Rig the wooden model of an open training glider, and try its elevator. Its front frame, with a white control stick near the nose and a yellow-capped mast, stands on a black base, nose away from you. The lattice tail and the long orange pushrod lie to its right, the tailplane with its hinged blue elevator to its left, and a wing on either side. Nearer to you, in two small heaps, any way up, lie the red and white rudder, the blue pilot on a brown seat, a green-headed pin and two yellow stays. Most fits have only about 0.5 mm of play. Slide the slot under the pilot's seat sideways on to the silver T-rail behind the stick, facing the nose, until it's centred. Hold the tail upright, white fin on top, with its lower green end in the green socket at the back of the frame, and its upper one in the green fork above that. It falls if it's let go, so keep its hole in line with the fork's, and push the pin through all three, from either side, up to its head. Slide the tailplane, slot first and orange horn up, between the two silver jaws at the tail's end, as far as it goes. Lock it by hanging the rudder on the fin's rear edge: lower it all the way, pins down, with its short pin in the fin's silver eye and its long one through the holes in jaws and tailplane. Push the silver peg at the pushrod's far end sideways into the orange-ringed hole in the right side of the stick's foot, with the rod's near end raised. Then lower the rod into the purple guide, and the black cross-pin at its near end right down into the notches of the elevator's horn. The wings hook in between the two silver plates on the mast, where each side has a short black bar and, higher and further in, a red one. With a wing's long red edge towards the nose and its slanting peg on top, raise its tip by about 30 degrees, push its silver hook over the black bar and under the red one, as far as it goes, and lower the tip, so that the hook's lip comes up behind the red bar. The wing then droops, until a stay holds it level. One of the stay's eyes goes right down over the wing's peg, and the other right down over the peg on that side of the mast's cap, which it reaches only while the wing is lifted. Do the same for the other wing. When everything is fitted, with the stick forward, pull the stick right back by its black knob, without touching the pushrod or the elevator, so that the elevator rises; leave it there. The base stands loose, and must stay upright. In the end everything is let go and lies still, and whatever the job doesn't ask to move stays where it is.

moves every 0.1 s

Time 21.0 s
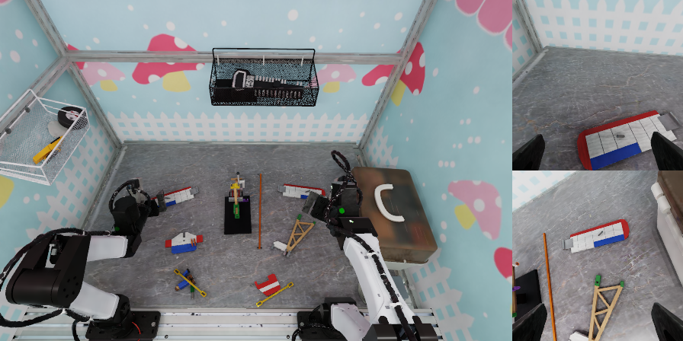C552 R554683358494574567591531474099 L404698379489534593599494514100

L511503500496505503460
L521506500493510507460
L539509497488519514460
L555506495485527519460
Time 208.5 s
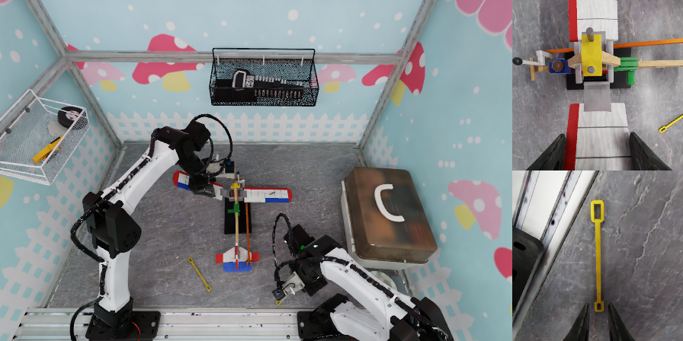C552 R539713306496600498446499584019 L465678371535594504510501400059

L499501502
hold
hold
hold
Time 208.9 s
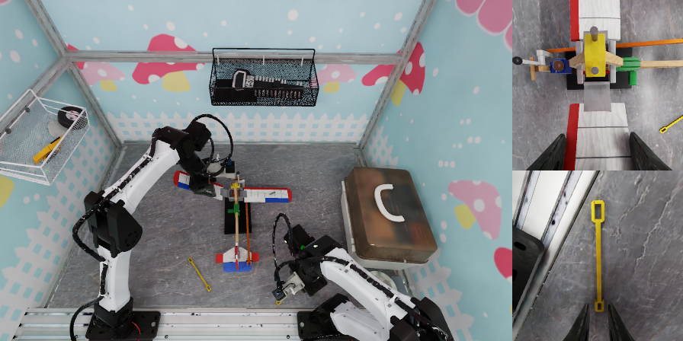C552 R539713306496600498446499584019 L466679371534594504510500401059

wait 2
L501500500
L503501500
L503502500
L504503500
L504503500
L504503500
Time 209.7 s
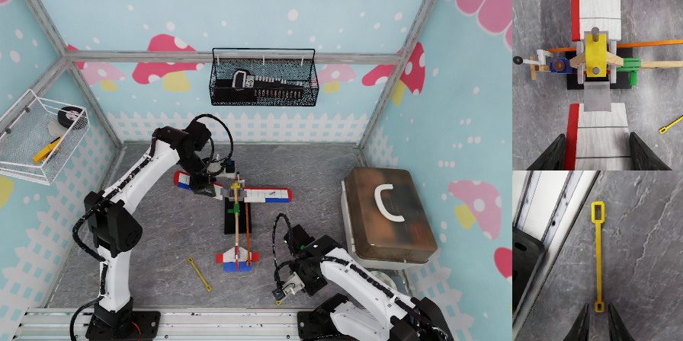C552 R538713306496600498446499584019 L466679371534594504511500401059

L504503501
L504503501
L504503501
L503502501
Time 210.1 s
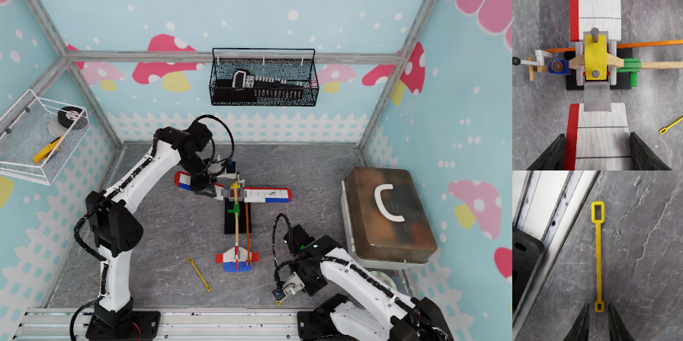C552 R538713306496600498446499584019 L466679371534594504510500401059

L502500501
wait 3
L501500500
L502500500
hold
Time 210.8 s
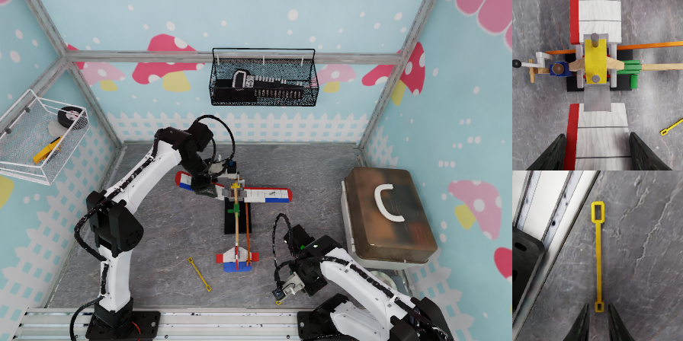C552 R538713306496600498446499584019 L467679372534594504510500401059

L501500500
L502502501
L503503501
L504503501
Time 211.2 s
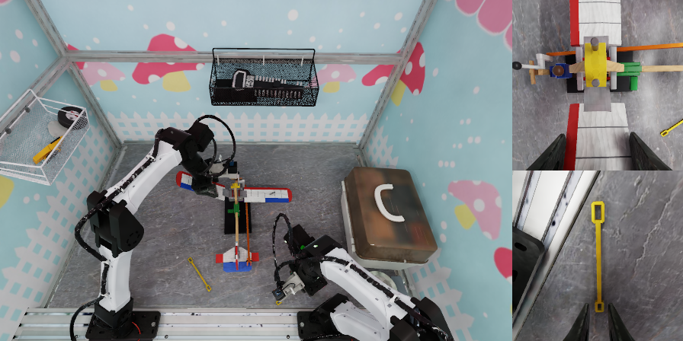C552 R538713306496600498446499584019 L468680372535594504510501401059

L504504501
L504504501
L504504501
L505505501
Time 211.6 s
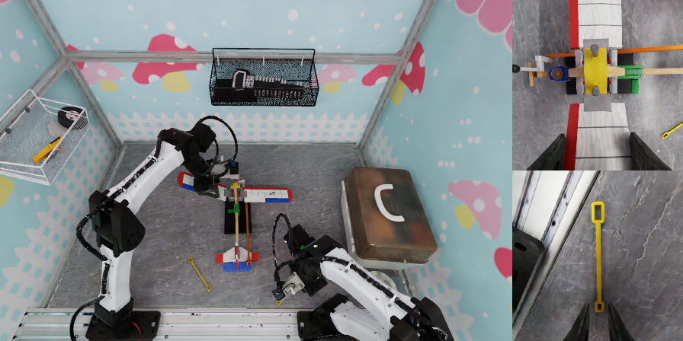C552 R538713306496600498446499584019 L469680372534594504510501401059

L505505501
L505505501
L504506500
L502506500
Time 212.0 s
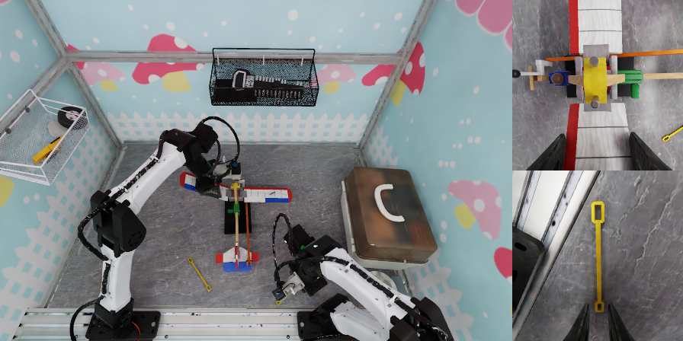C552 R538713306496600498446499584019 L470681372535594505510501400059

L501506500
L500505500
L499505500
L499505500
L499504500
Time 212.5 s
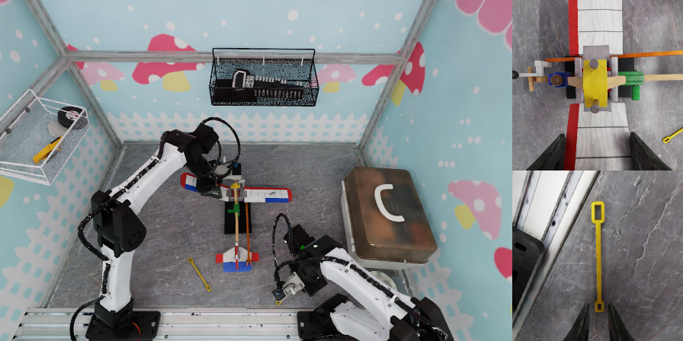C552 R538713306496600498446499584019 L470681372535594504510501401059

L499503500
L499502500
hold
hold
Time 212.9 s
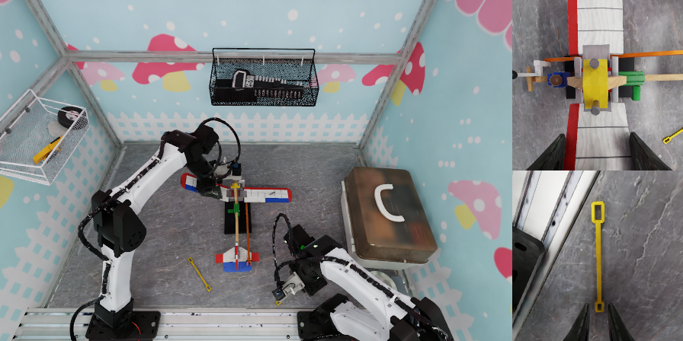C552 R538713306496600498446499584019 L470682372535594504510501401059

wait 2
L500500503501500496490
L502499505502501492490
L502498505503501487490
L504498505504502484490
